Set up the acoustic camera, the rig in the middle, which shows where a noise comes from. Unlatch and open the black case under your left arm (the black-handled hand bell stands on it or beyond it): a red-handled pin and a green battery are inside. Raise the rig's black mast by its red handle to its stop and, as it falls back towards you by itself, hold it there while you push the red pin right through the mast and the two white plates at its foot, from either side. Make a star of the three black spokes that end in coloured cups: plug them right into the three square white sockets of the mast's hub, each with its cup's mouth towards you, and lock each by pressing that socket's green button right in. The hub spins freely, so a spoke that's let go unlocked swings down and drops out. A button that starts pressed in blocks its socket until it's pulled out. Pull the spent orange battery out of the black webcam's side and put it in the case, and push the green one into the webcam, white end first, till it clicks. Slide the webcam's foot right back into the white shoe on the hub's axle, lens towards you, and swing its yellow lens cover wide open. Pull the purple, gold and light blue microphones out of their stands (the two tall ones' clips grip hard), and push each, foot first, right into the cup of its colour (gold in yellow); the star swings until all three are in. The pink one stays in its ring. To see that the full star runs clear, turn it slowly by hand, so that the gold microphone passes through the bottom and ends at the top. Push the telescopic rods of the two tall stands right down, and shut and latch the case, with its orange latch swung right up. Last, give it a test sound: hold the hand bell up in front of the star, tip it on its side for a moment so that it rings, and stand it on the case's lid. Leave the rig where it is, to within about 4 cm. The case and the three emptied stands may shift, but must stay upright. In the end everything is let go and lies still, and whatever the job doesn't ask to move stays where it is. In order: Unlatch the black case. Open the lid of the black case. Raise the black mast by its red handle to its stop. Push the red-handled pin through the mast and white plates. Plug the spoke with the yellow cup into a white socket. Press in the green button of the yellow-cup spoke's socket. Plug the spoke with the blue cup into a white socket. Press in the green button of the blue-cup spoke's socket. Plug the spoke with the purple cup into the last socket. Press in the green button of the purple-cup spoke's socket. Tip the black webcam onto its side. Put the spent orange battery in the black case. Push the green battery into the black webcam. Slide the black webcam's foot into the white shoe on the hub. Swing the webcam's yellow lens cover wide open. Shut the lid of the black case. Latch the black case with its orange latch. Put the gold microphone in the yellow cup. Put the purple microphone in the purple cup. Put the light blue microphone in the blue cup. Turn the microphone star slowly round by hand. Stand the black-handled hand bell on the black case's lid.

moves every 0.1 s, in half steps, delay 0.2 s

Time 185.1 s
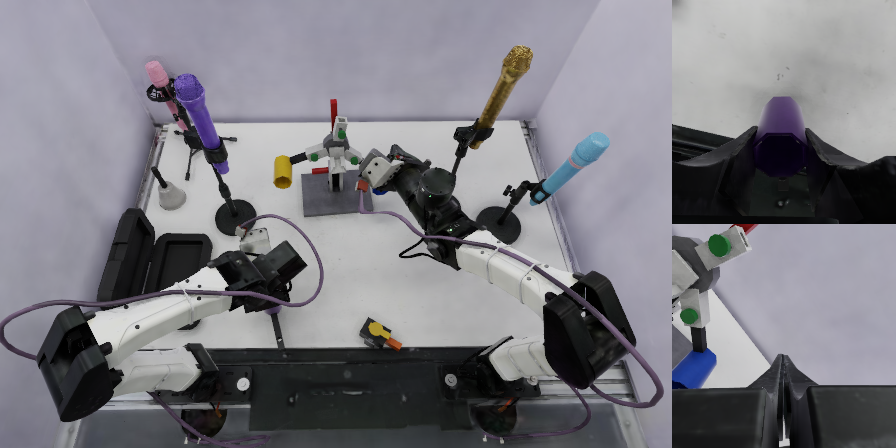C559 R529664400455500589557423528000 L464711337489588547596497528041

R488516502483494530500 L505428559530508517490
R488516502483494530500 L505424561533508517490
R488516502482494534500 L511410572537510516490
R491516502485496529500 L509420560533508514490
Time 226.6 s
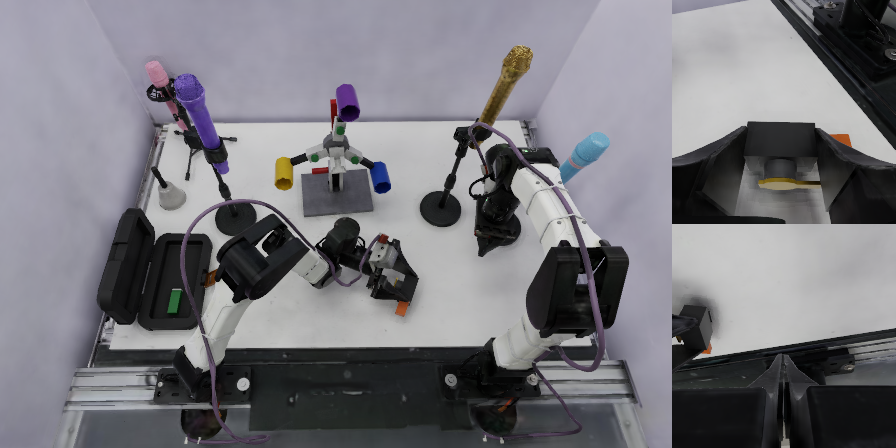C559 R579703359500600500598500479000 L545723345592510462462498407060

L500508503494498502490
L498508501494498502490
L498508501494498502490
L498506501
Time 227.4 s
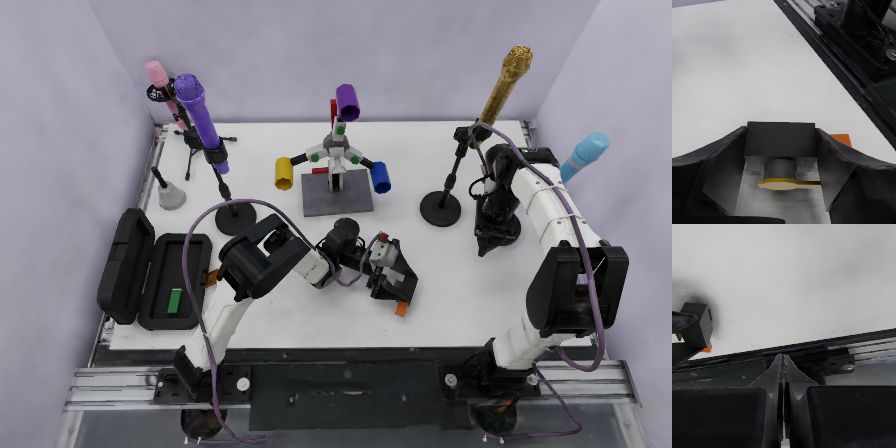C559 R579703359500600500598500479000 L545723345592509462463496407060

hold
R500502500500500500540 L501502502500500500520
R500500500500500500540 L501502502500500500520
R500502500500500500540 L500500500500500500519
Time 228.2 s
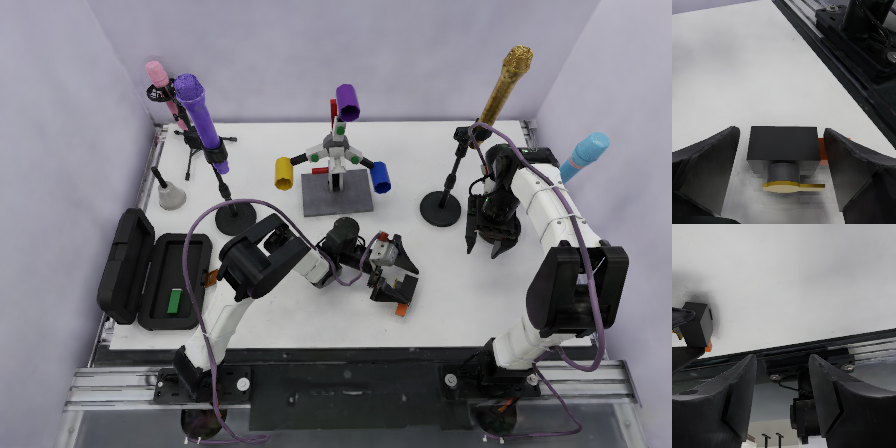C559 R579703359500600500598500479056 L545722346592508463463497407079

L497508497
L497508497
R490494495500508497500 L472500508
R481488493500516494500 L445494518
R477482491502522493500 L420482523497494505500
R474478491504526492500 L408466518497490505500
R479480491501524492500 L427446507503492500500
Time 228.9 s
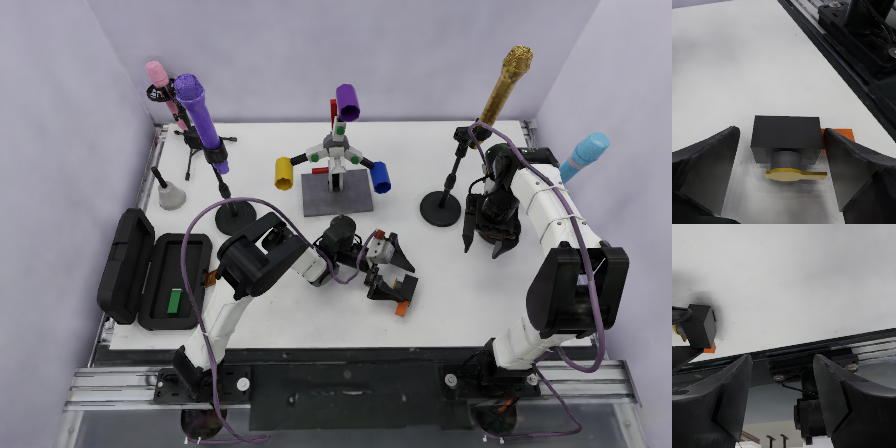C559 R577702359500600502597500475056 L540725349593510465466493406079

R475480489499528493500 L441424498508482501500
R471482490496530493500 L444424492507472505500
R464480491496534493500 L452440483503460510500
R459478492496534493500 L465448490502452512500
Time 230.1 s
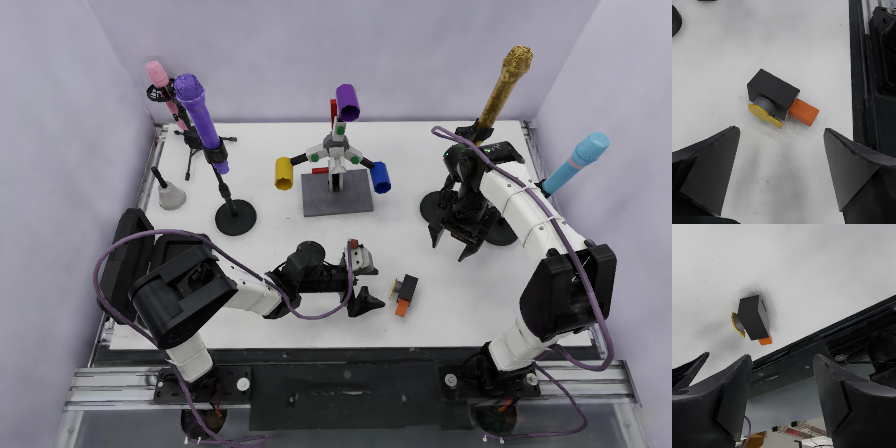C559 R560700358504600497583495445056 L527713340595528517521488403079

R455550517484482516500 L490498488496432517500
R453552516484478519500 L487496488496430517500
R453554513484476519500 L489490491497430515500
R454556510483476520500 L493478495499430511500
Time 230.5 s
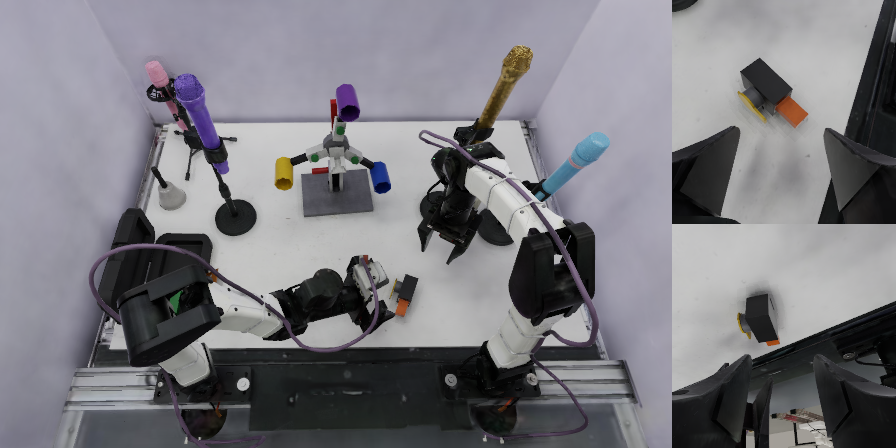C559 R555707359499599489586495449056 L528716334584538538545488412079

R460556502479480518500 L499472498499428508500
R463558497476482518500 L497480497501430510500
R469556492474486516500 L501504502499430514500
R474552488474488516500 L501528504499434517500
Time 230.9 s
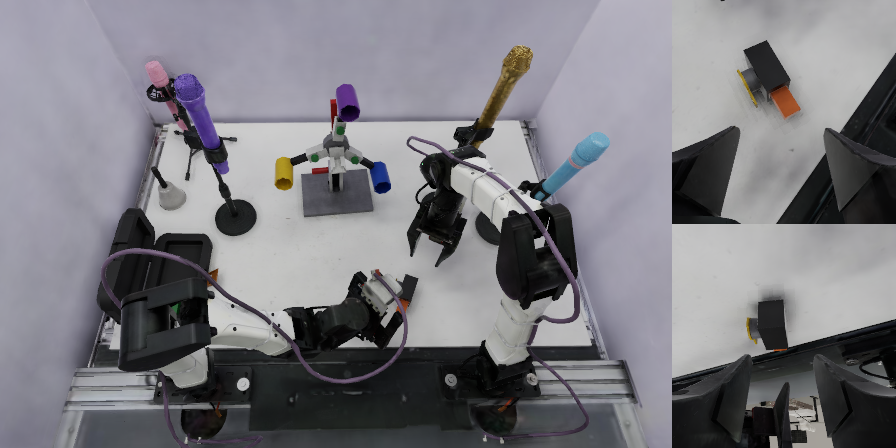C559 R550715360493598479590498457056 L531713330569544558568490427079

R478536490480490514500 L492534509500446516500
R483528489483492511500 L486530512502456512500
R485522489486494509500 L489516512504464507500
R488520489487494506500 L501506510504470505500
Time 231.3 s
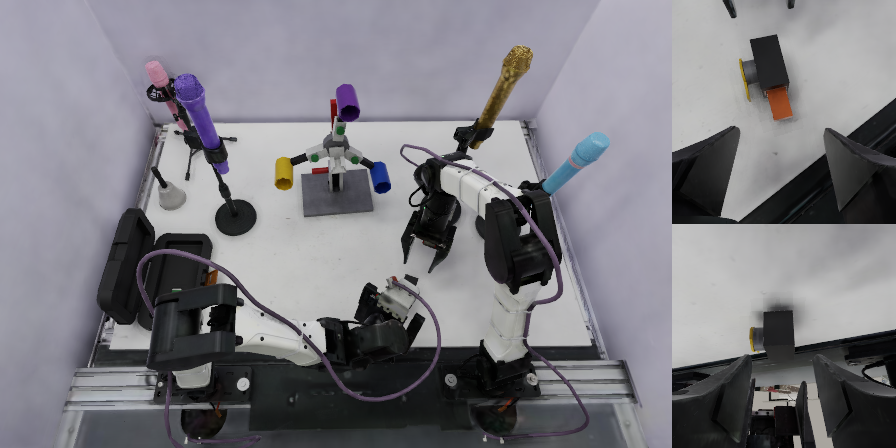C559 R547722359488595470592499461056 L534719329549550571584495445079

R490520488487496506500 L505504506505476503500
R491520486485496504500 L503504503505480503500
R491518486487496506500 L500504503507482505500
R493518485485496504500 L503502503507482505500
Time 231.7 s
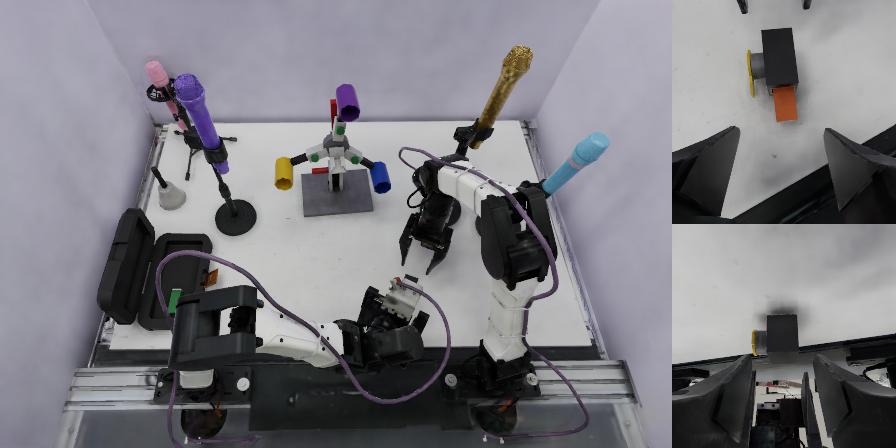C559 R546724359486594468592500461056 L535722330540552575589496455079

R493518485485496504500 L505500503507484505500
R494516487487496503500 L501496502507488502500
R495512488488498502500 L496492501507490502500
R497508490491498502500 L493488501507492502500
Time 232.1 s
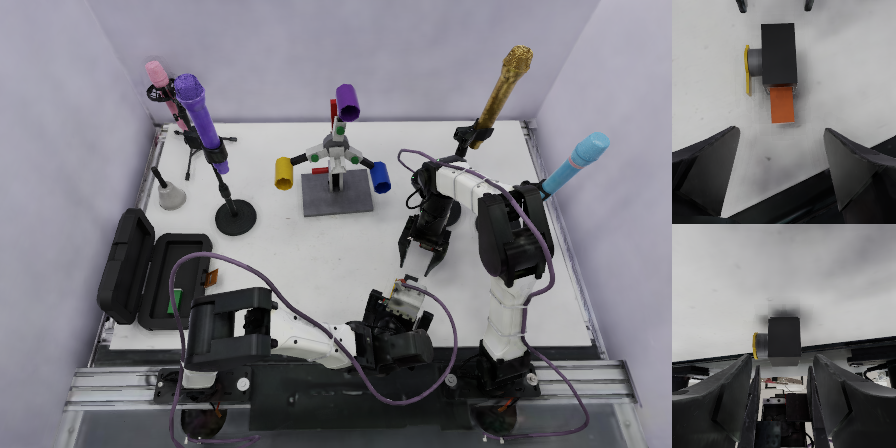C559 R546725358485593465593501462056 L537724330535553577592497460079

R497506490491498502500 L494486502510494502500
R497506490491498502500 L496484501510496502500
R497506490491498502500 L496486501510496502500
R498506488491498502500 L498488501508498501500
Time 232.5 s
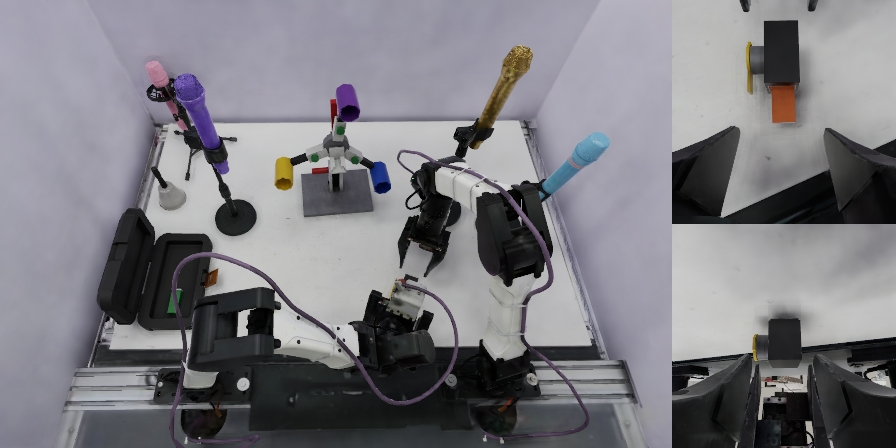C559 R546726358485592465593501462056 L536724330534553578592497462079

R498502491493498501500 L500490503
R499498493 L500492503
R500496494 L500496503
R500494494
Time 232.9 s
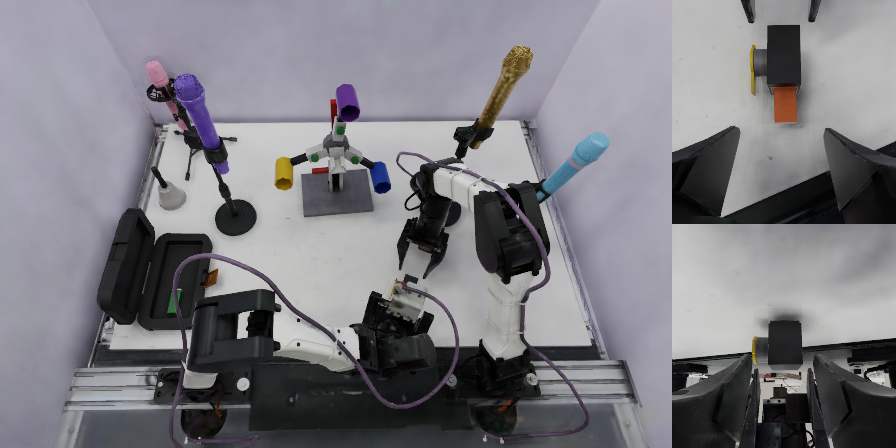C559 R545727358484591462593501463056 L536723330532551580593499463079

R500496497
R500496497
hold
hold
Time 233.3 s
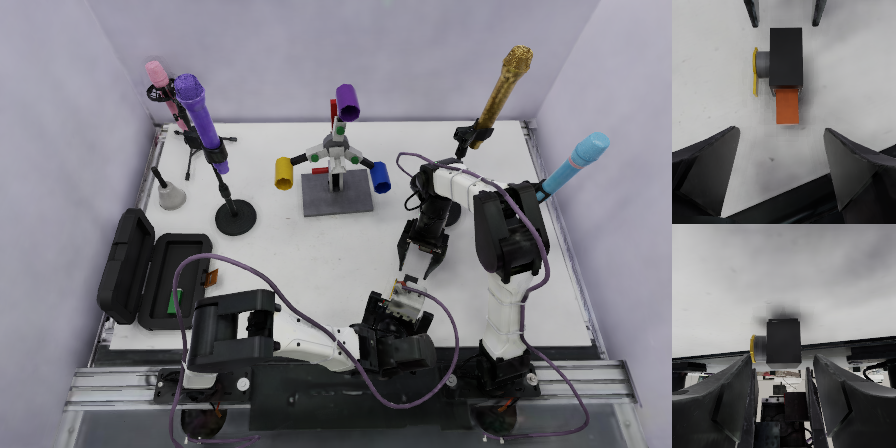C559 R546727357484591461593500463056 L536723331532551580593499463079

hold
hold
R498500504
hold
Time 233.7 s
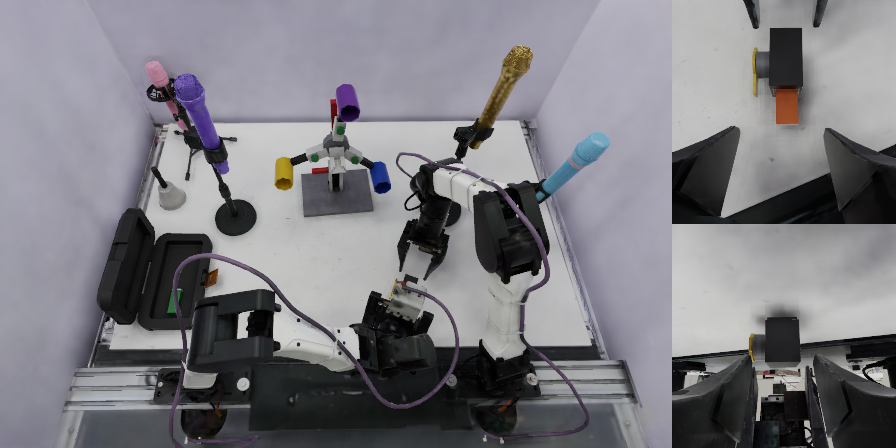C559 R546727357484591461593500463056 L536723331532550580593499463079

hold
hold
hold
hold
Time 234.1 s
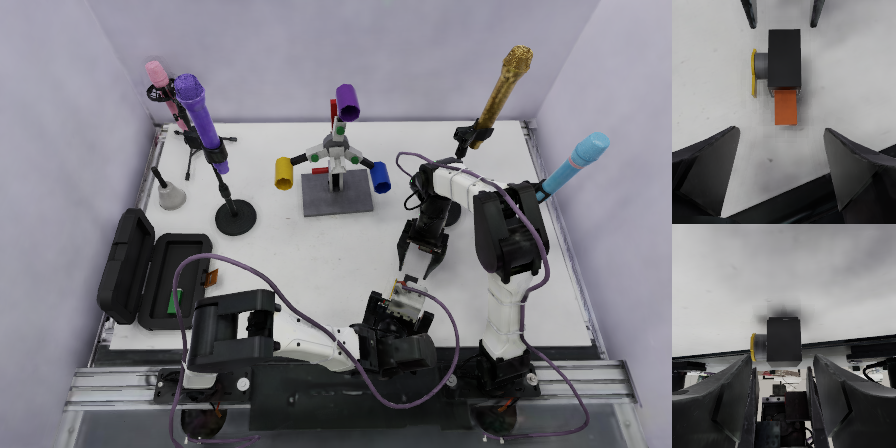C559 R545726357484591461593500463056 L536723331533550580593499463079

R499514493 L506508510498500501463
R498526488 L511514519498500501463
R497536484 L516520526498500501472
R497540481 L520524527
R498534486 L518520524
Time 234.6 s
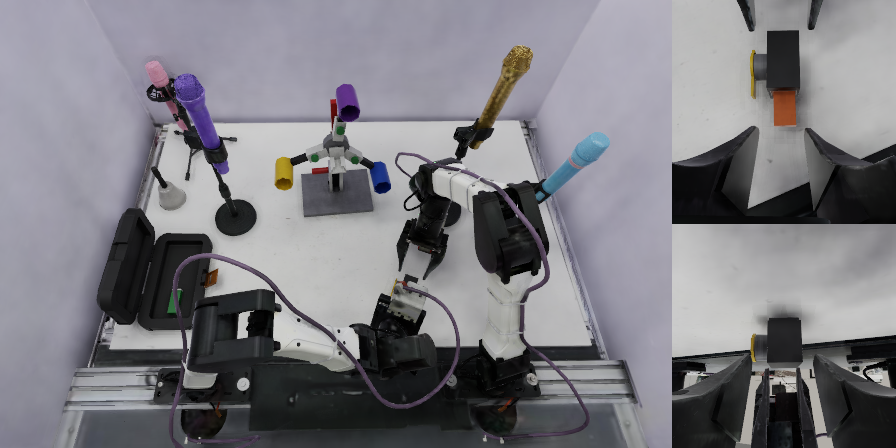C559 R545728356485591461593500464056 L537723331533550580593499462042

R498530491 L517514520
R496530493 L517510517
R497530490 L518512519
R495532488 L517516520
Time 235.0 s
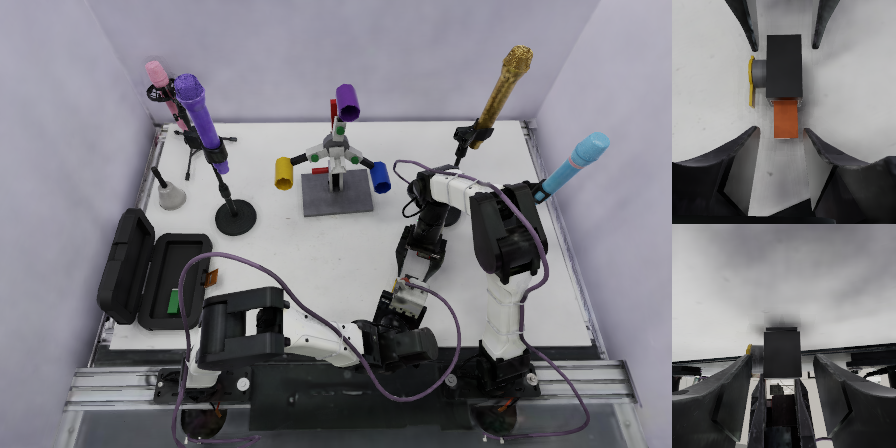C559 R545730355485591461594501465056 L538725334532550580593500462042

R497532487 L515518521
R497530490 L514514517
R498524491 L513510512
R498518491 L512506508
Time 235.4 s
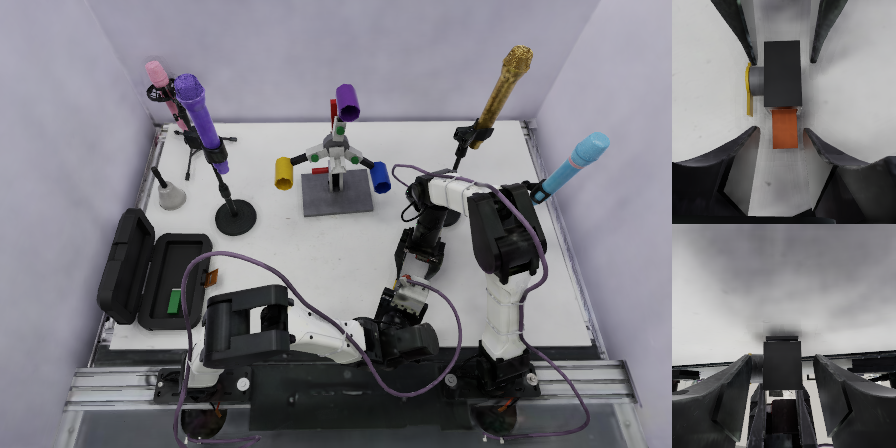C559 R544733354485591461594501465056 L539727336532550580593501463042

R499516493 L511506507
R501514492 L511506507
R499510493 L511506507
R500506497 L508506506
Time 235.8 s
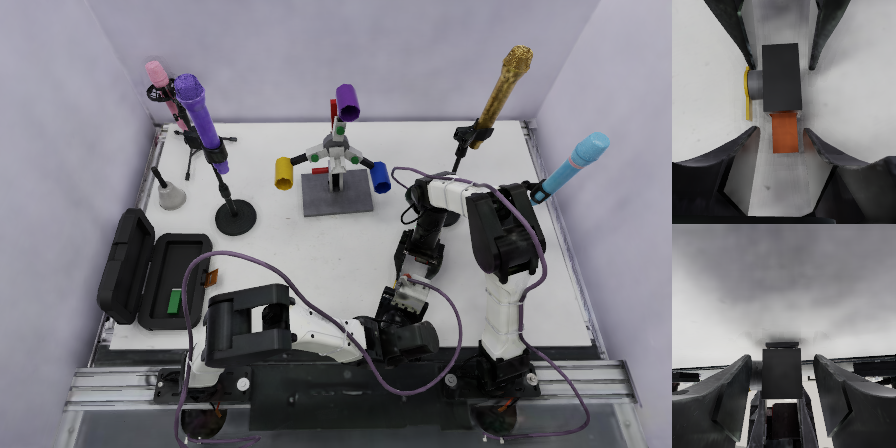C559 R544734353485591461594501465056 L539727336533550580593500462042

L503506503
hold
hold
hold
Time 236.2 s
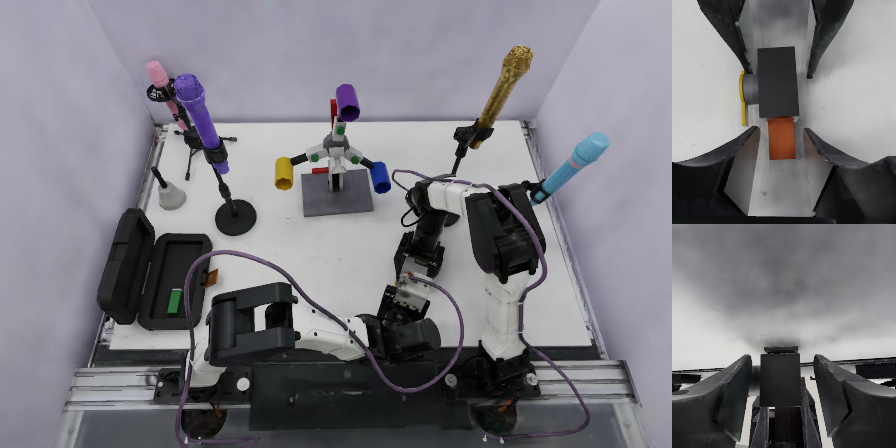C559 R544735353484591462593501463056 L540728337533551580593499462042

hold
R502500499500500500460 L500500500500500500460
R502500499500500500460 L500500500500500500460
R500500500500500500460 L500500500500500500471
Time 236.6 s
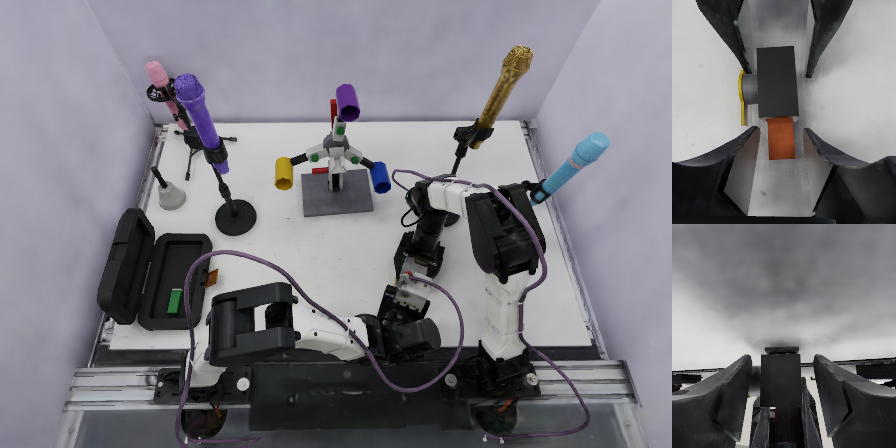C559 R544735353484591462593501463047 L540728337533551579593499462029

R500500500500500500469 L500500500500500500479
R500500500500500500469 L500500500500500500479
R500500500500500500469 L500500500500500500479
L494500487
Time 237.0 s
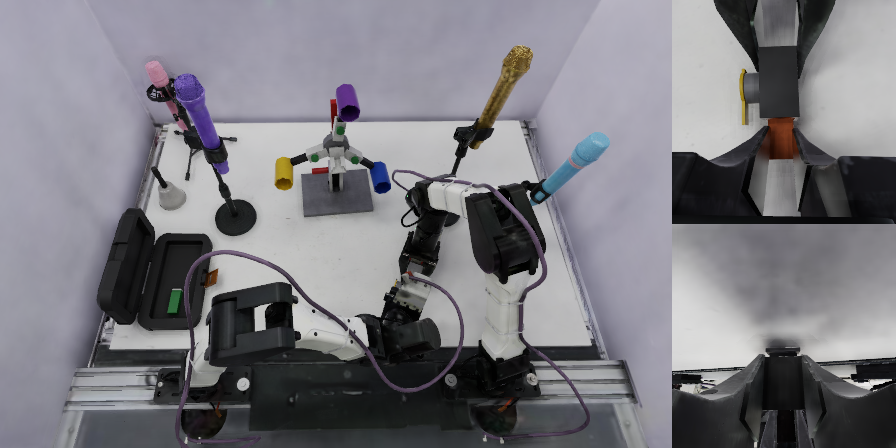C559 R544735353484591461593501463032 L540728337533551579593499462022

L488500471
L490500472
L481500469
L478500461
R498500504 L474500457
R501500507 L474500459
R501500510 L472500458
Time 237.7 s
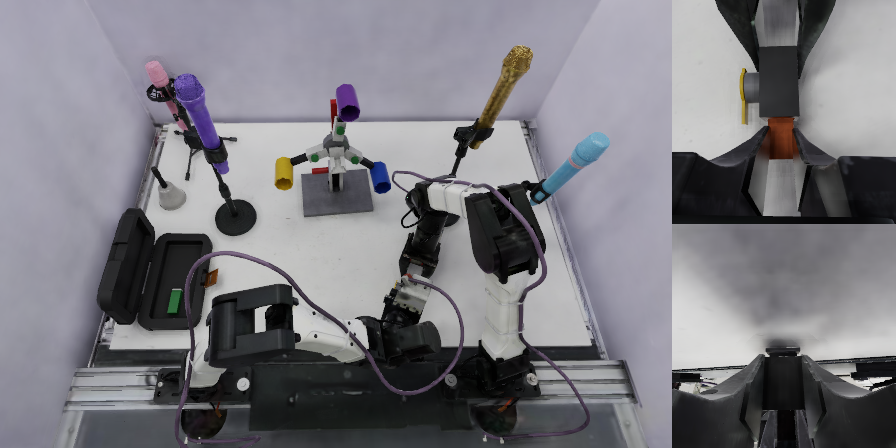C559 R544735351484590459593500464032 L540728336532550580593498463022

R502500512 L474500457
R503500513 L473500452497504505490
R503502513 L472500448495504507490
R502502514506500500490 L470500446495506507490
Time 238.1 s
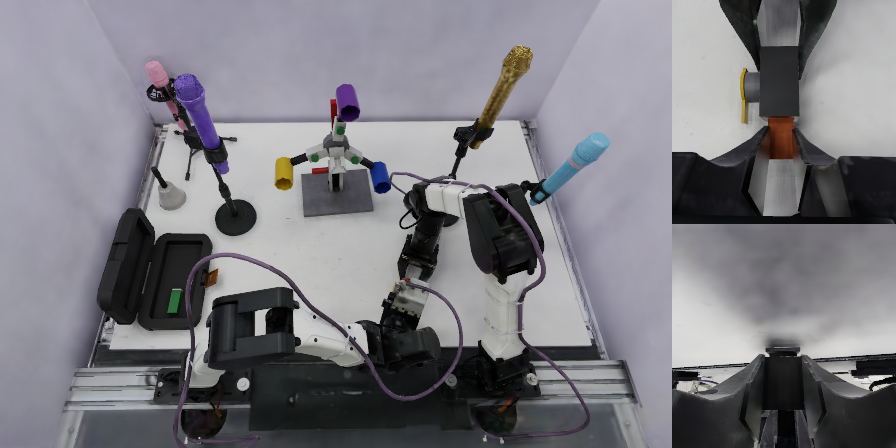C559 R543735350484590458593500464032 L539728335531548582594498466022

R502502514506500500490 L473500449495508507490
R499500511 L477496464495506504490
R498500510 L483494477
R496500508 L484490484
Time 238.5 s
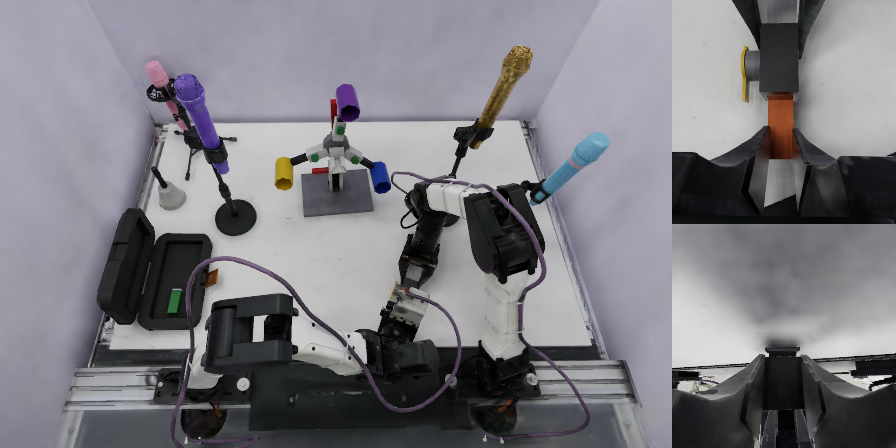C559 R544735351484590459593500464032 L538729330532549581593501463022

R498500507 L484488487
R498500504 L483488489
L487488490
L492490494
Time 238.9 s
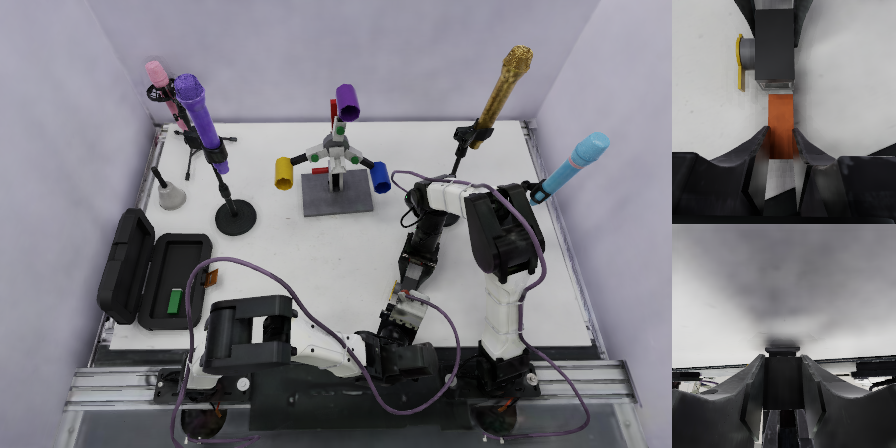C559 R544735352484590460593501464032 L537729328532551580593501462022

L496494498
L496502501
L496504501
hold
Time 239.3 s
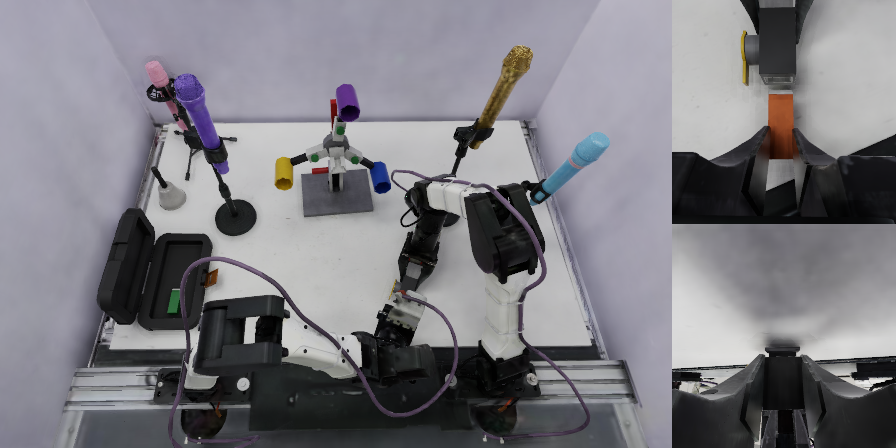C559 R544735352484590461593501464032 L536727328533551580593500462022

hold
hold
L500470500
L500442500
L469422503500494500490
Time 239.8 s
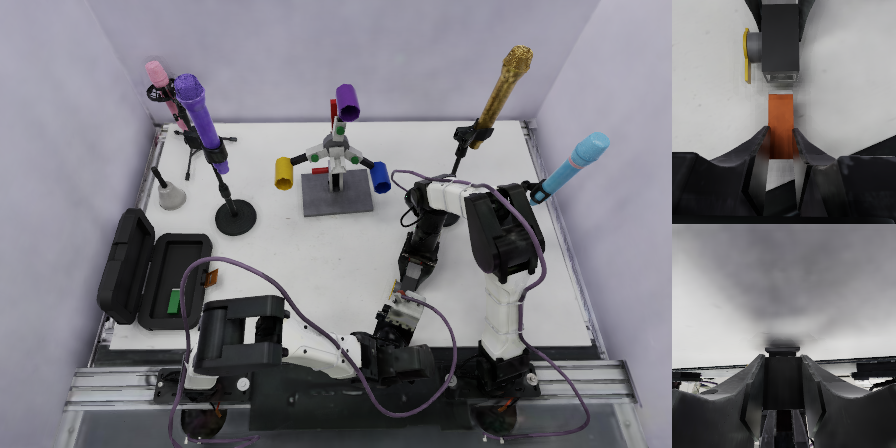C559 R544735352484590461593501464032 L535728328532551580593500462022

L444408508500488497490
L422430516500480497490
L404464526500476500490
L391502535502472506490
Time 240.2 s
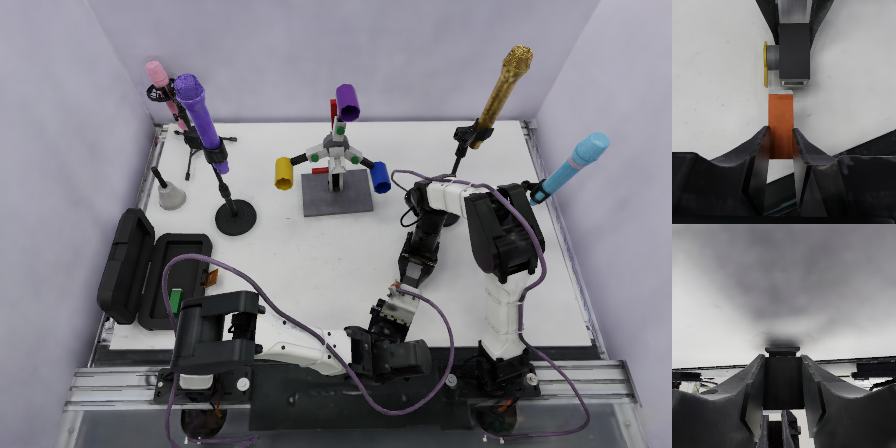C559 R544735352484590461593501464032 L530715327532551580593496465022

L414518531503478510490
L417512538506474508490
L421502540505474503490
L407500545507470502490
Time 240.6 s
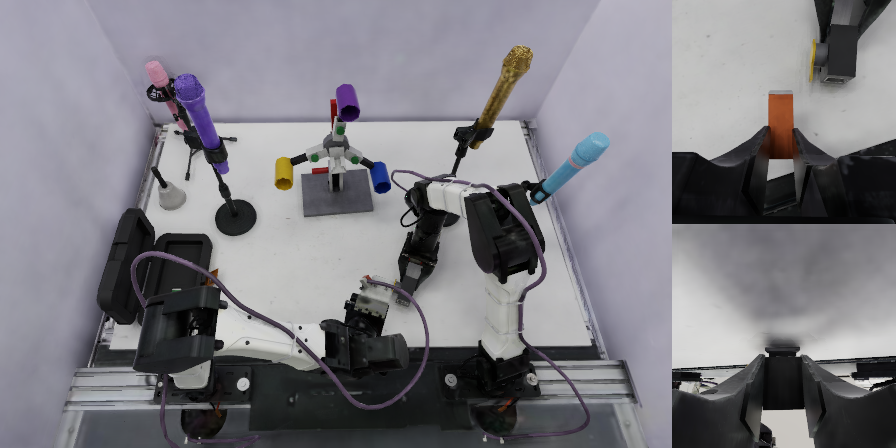C559 R544735352484590461593501464032 L518715329524554581596498473022

L424498540507474502490
L423498539508474504490
L420502539508474504490
L401506544507472505490
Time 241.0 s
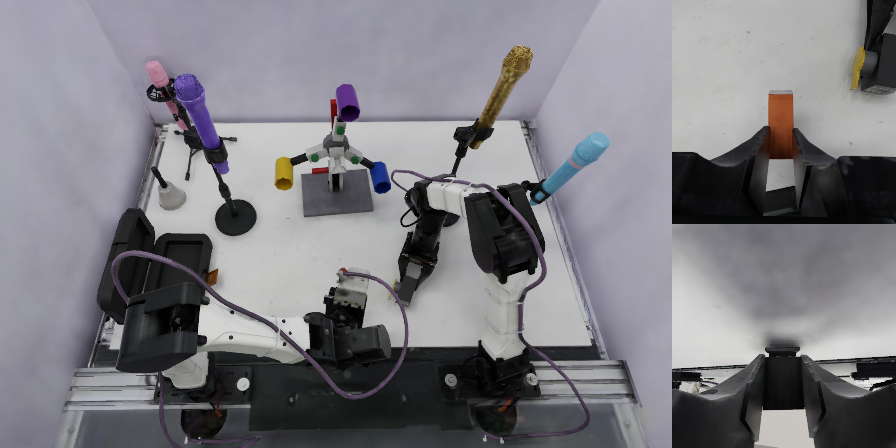C559 R544735352484590461593501464032 L507715333516554583598497483022

L420502539508476504490
L423498539508476504490
L422500537508476504490
L403506543508472506490
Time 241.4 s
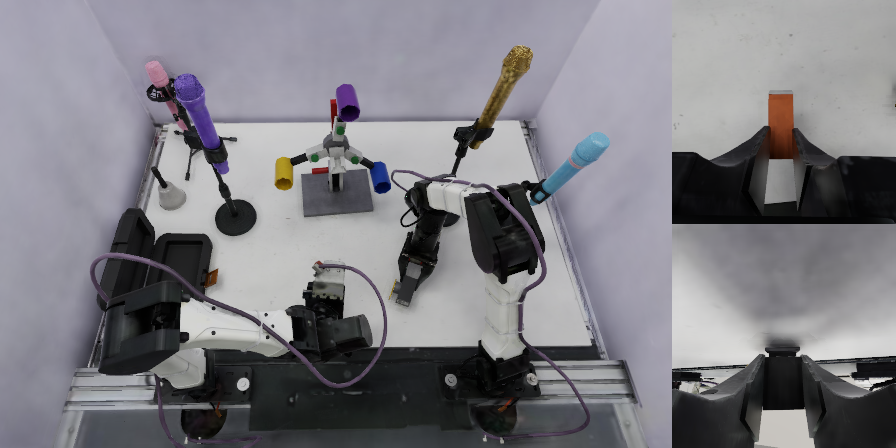C559 R544735352484590461593501464032 L496716337508554584600497493022

L420502536508476506490
L425500535508478506490
L422500535506478508490
L403506540506474508490
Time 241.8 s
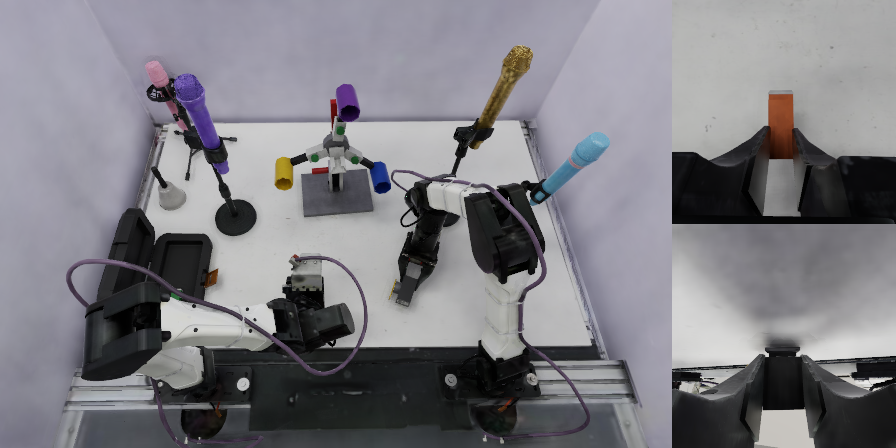C559 R544735352484590461593501464032 L485717341499553585600497503022

L423500533505478506490
L428500532505480506490
L428502532505482509490
L409508538503478510490
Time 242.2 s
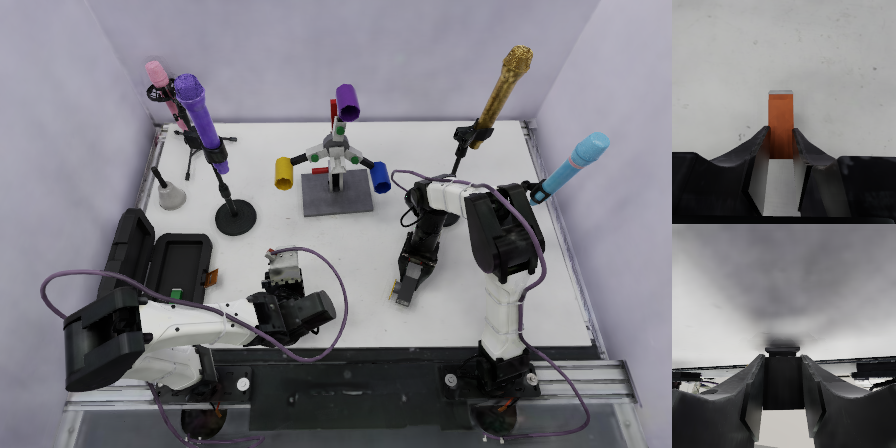C559 R544735352484590461593501464032 L473718345489553584599495515022

L431506530503484510490
L436502530504484507490
L436504530502484506490
L418508533501480507490
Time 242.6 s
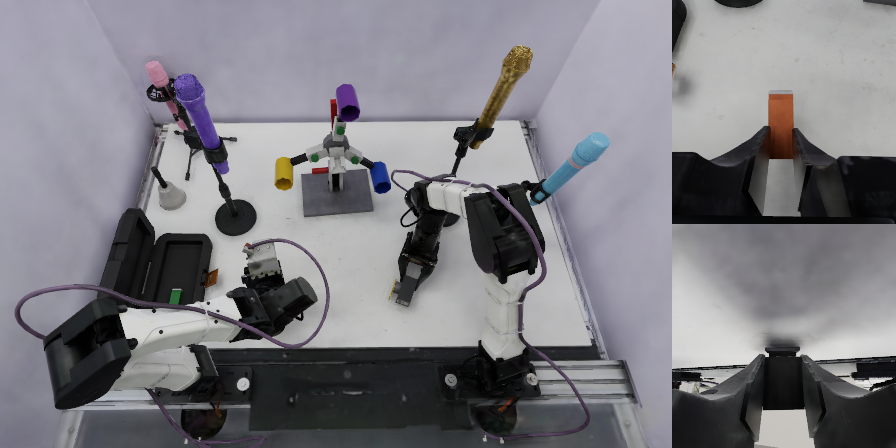C559 R544735352484590461593501464032 L461719349479552583596497526022

L434506527500486506490
L441504526500488506490
L441506529498488504490
L423508533498484504490
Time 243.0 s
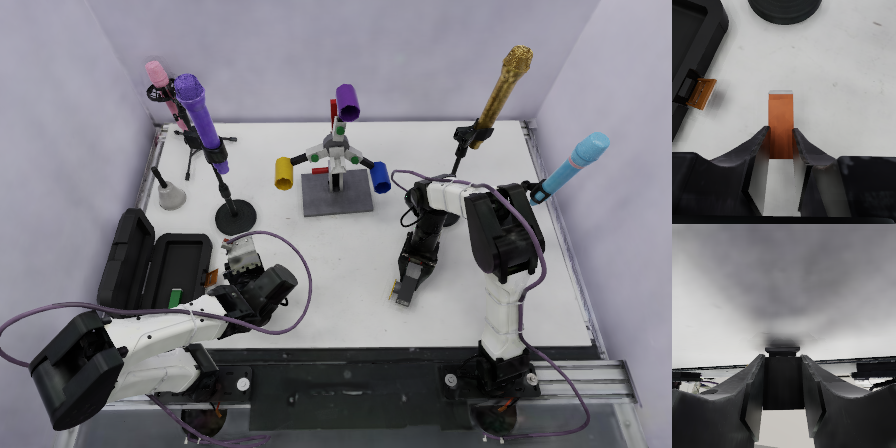C559 R544735352484590461593501464032 L449719353469551580593497537022

L439506528498488504490
L445504528498490504490
L446502532498490504490
L427506535498486504490
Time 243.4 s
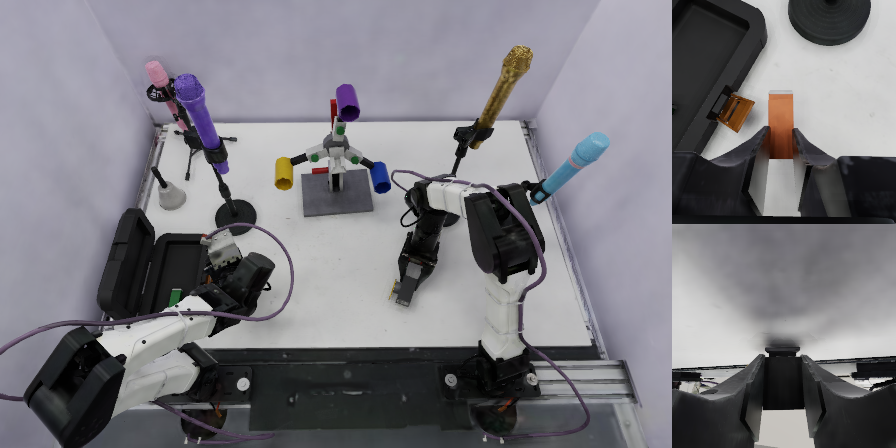C559 R544735352484590461593501464032 L437720356460551576588498548022

L439506528498488504490
L444506529498492504490
L443506535498492501490
L426508539497486503490
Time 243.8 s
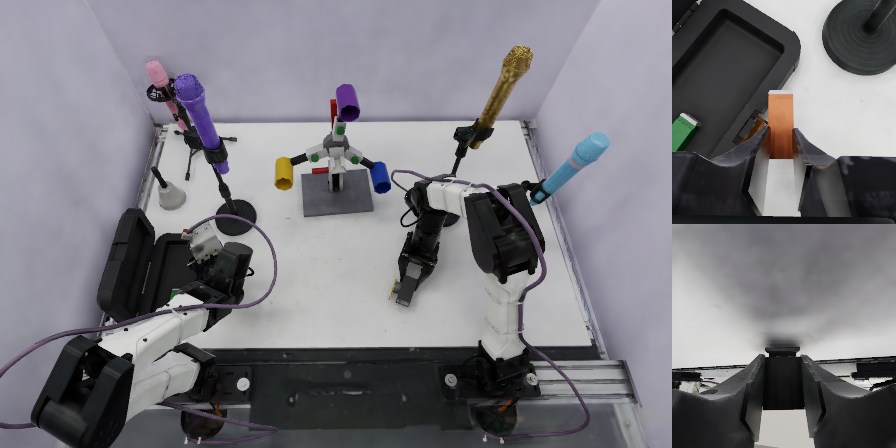C559 R544735352484590461593501464032 L427720359452551572582498557022

L441510532497490503490
L445508534500492503490
L449502538501492502490
L440502540501490502490
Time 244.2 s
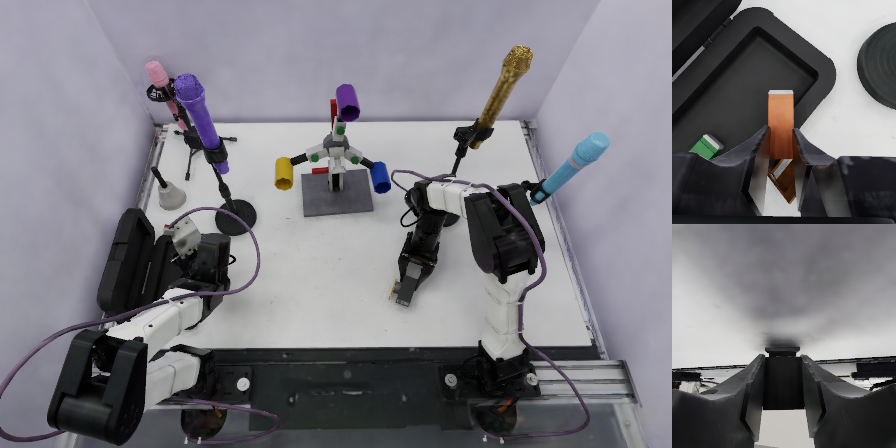C559 R544735352484590461593501464032 L416722362445552565576499565022

L441500539501490502490
L467488541507498502490
L481490545510500502490
L488498544510502502490
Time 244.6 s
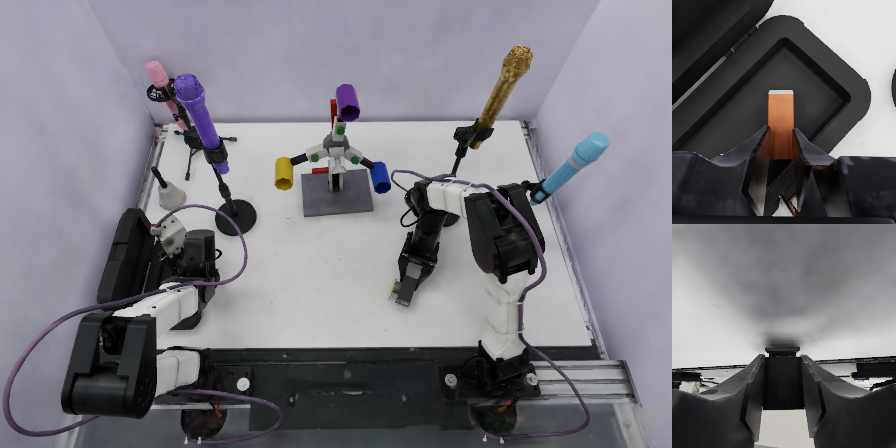C559 R544735352484590461593501464032 L407725362439554558570502571022

L485508539507500502490
L484508534507500502490
L487504532508502501490
L492506528507502502490
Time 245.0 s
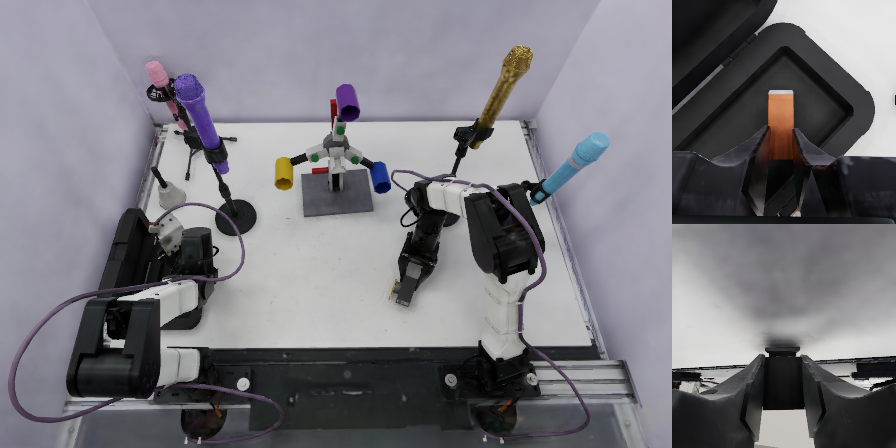C559 R544735352484590461593501464032 L405727364439553558569501572022

L495512522
L496518517
L496516514
L496512511
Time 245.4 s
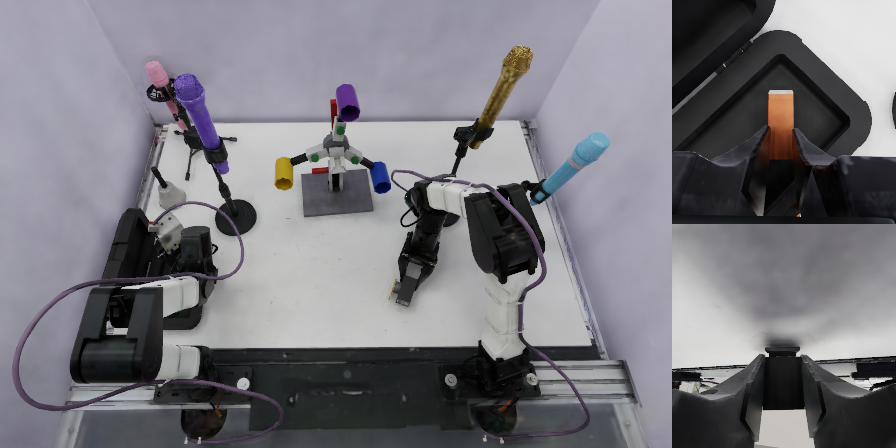C559 R544735352484590461593501464032 L405728367439552560569499572022

L496506511
L496504508
L495506507
L495508507
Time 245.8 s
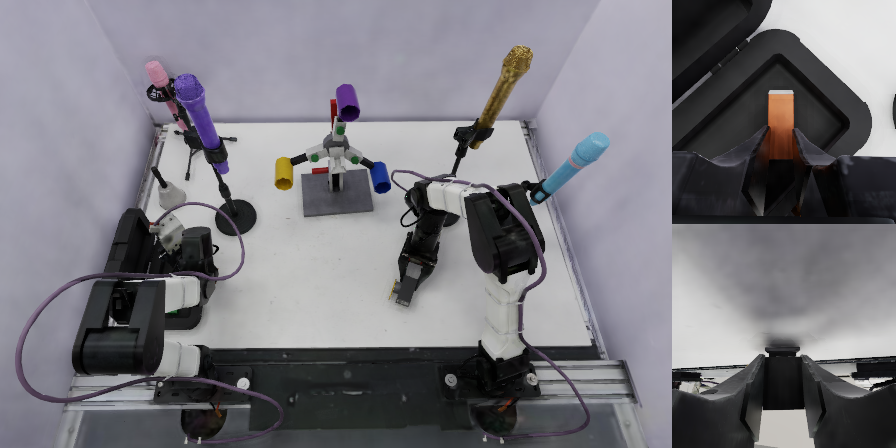C559 R544735352484590461593501464032 L405728367439551560569498572022

L497508505
L497504503
hold
hold
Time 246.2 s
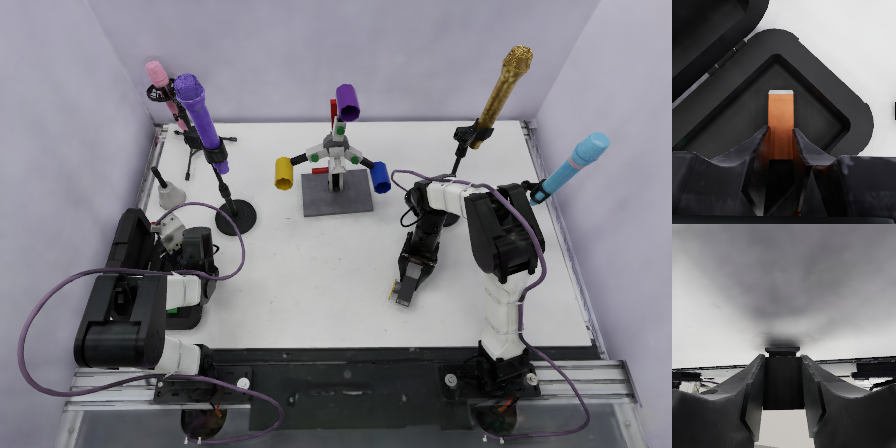C559 R544735352484590461593501464032 L404730368439551560570500571022

hold
hold
hold
L500500500500500500521
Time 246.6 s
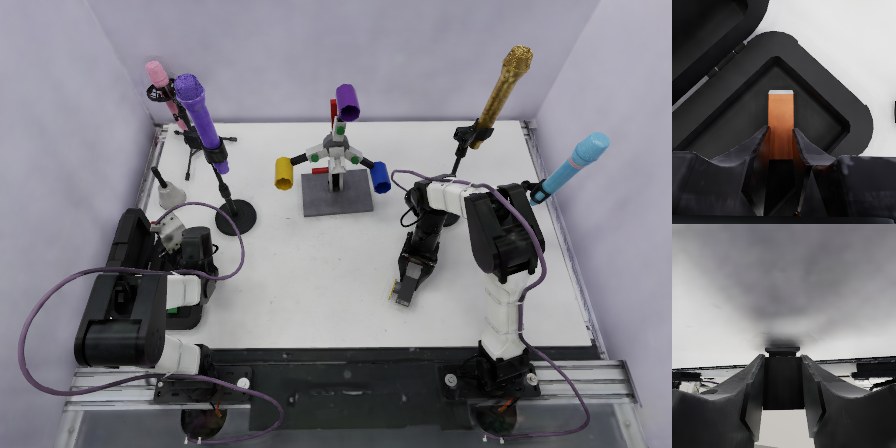C559 R544735352484590461593501464032 L404729368439551561570499571022

L500500500500500500521
L500500500500500500520
hold
hold
hold
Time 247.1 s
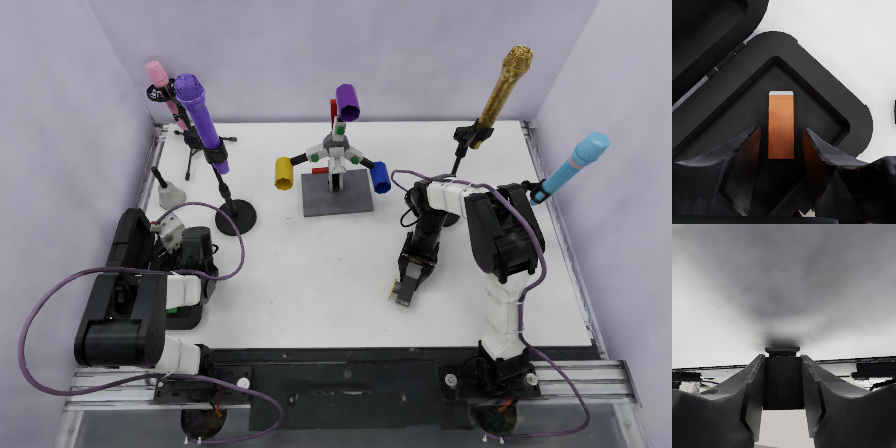C559 R544735352484590461593501464032 L404729368439551561570499571041

hold
L499470498
L500442497
L500426479492512496500
L503420463484524493500
L503448442470534489500
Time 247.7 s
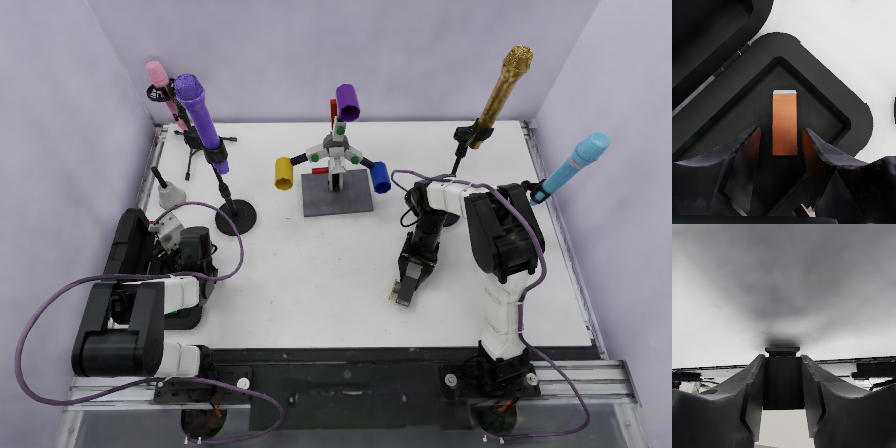C559 R544735352484590461593501464032 L404724367439550562571498571041

L512480424456544488500
L521508419449550486500
L529518420447554484500
L535518423452556483500
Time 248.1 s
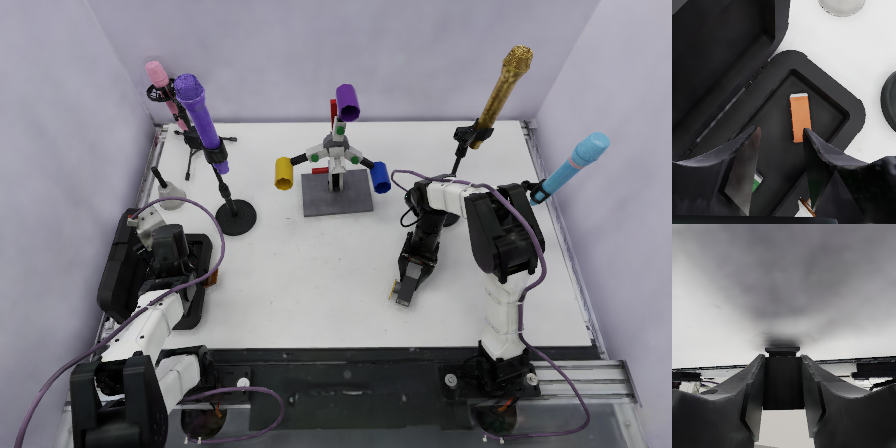C559 R544735352484590461593501464032 L402715359449558564579501562041

L536514428455558483500
L533512430459560482500
L531512432460560481500
L529506454471548485500
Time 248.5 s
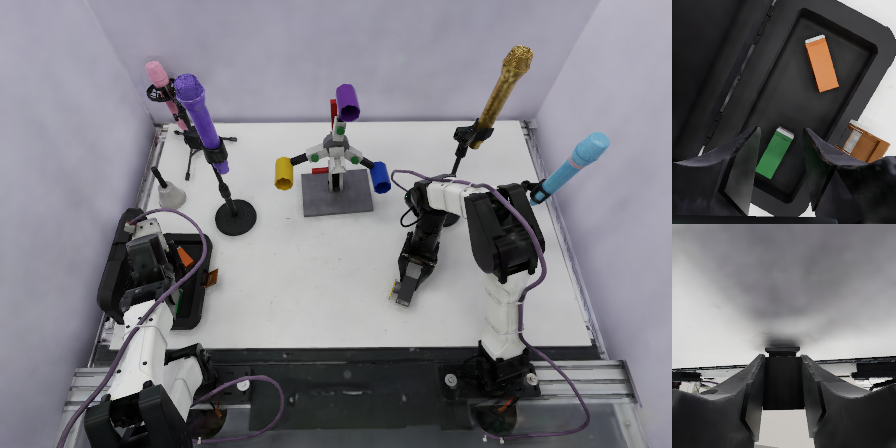C559 R544735352484590461593501464032 L403718347466574558590506544041

L527506461476546487500
L524504469478542487500
L518504469478540487500
L513500478485530489500
